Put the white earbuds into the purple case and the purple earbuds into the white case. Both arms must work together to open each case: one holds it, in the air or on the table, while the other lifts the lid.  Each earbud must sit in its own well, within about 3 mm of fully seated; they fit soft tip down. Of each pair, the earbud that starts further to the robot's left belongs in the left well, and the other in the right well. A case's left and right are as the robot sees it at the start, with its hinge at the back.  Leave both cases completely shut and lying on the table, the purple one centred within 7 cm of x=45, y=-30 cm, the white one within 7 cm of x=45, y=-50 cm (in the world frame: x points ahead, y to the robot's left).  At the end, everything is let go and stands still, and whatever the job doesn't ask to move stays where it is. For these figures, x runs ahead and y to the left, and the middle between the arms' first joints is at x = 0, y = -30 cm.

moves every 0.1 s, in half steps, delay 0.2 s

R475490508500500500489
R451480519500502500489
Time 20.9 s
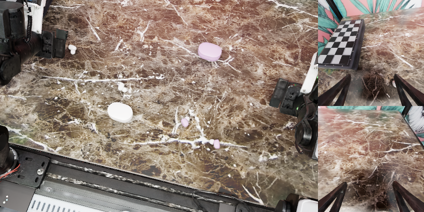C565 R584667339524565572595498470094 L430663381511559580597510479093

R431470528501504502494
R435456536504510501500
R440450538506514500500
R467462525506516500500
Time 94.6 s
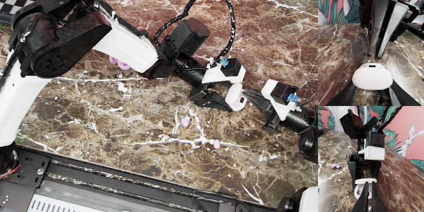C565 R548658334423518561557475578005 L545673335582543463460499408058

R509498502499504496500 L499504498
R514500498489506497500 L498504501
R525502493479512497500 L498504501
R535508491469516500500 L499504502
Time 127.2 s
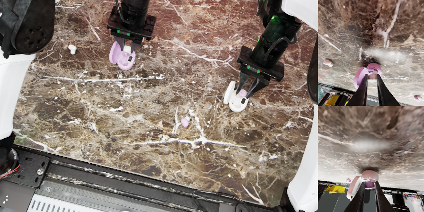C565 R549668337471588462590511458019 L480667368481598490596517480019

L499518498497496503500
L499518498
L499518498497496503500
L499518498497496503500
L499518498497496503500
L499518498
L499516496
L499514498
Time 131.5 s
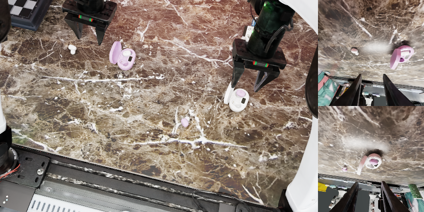C565 R546656334485592464599511489046 L455655366483596479596511473046

R502478506524462496500 L438498502498522484500
R500478506526456497500 L445504504500522485500
R499478504529452499500 L454508506500522485500
R495478505529446499500 L476510510503520487500
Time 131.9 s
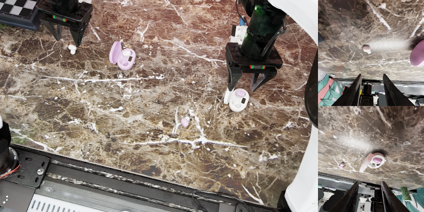C565 R544656333492594468599511507046 L444657366486596475594505467046

R492476508529444501500 L494512516505514488500
R490478509529442501500 L508510516508512492500
R491480506527442501500 L511514512504508493500
R490480509526442504500 L510512508503508495500
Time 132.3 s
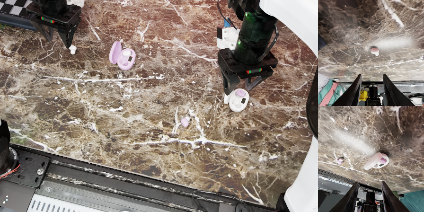C565 R541655331497597474594511532046 L440660368488596476593502462046

R490480511526440504500 L509512504501506496500
R488482509524440504500 L506510500499506498500
R487482507521440503500 L506506498
R486482508521440503500 L505504497
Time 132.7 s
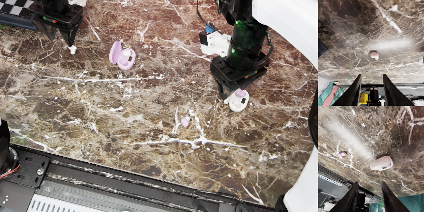C565 R538654330500598480582511557046 L440661370489597477592501461046

R486482508519440501500 L505502497
R486482508519440501500 L505502497
R486482508518440499500 L505502497
R487484505516440498500 L505502497
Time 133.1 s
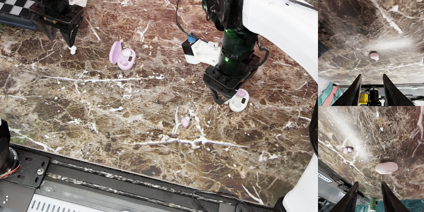C565 R535654328503599484563511577046 L440662370489597477592501461046

R487486505516440498500 L503502497
R487488507515440496500 L503502497
R487488507515440496500 L503502497
R486486508515440494500 L503502497
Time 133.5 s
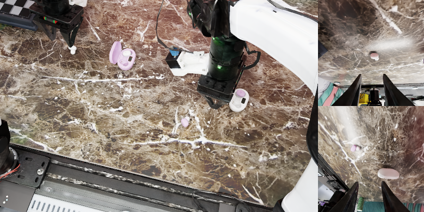C565 R531655327508599486539510592046 L440662370489597477592501461046

R487488507515440494500 L503502497
R488490509514440492500
R490492509514440492500
R488492511516442492500
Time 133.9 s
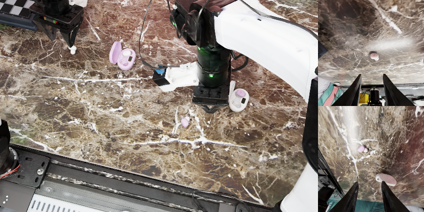C565 R527656325513599490511508599046 L440662370489597477592501460046

R488494511516442490500
R488494511518442489500
R489494513518442491500
R491492515518450491500
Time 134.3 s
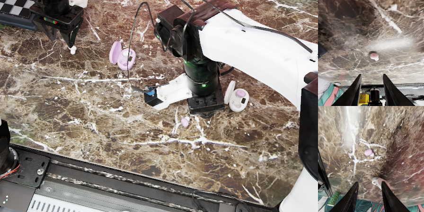C565 R524658323519598496484507598046 L440662370489597477592501460046

R495488520519456495500
R493490520518470497500
R495494520516482500500
R495496520515490500500
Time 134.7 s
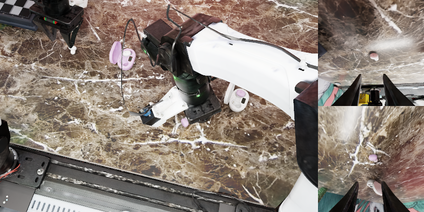C565 R522660322522597503464506593046 L440662370489597477592501460046

R496494517513492501500
R496496517512494499500
R496500516512494499500
R498498515510496499500
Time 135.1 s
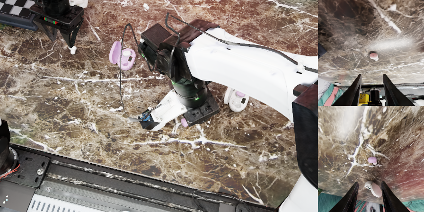C565 R521661322522597505461504592046 L441662370489597477591501460046

R499500513510496497500
R500498515510498497500
R500498515510498497500
R502498514508498498500
